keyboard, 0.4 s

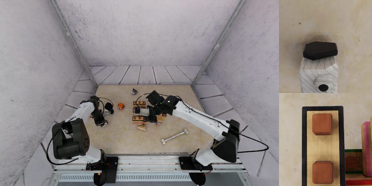R 33 578 271, -52 86 2, -1 -3 100, 31. L -300 703 306, 1 100 -1, 50 -2 -87, 59. Camera 784, 0 76 65, 100 0 0

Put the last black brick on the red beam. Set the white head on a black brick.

R> r3 j1 x31 L> f25 x1
